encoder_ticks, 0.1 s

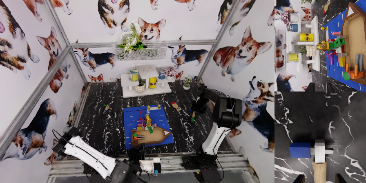R joints -15 111 76 -55 1 15, 342 -393 40, 1 -1 -100, -47 -88 0, 35. L joints -118 72 57 -68 -67 -5, 41 50 232, 80 -46 -39, -43 0 -90, 16. Camera -145 74 863, 66 -1 -75, -3 -100 -2
1874,3308,2917,1424,2058,2213,35,710,2866,2693,1279,1281,1988,16

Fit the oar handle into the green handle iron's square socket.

1875,3315,2889,1453,2050,2213,37,710,2866,2693,1279,1281,1988,16
